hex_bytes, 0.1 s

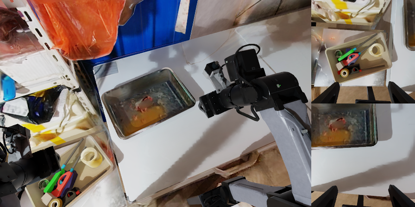R 189 509 304, -20 89 40, 90 1 43, 83. L -319 518 104, -16 91 37, 91 -2 42, 78. Camera 796, 0 86 50, 100 0 0

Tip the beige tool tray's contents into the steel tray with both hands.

80376184481E7FA7EA2637F27AA8437FA7BF7D837D
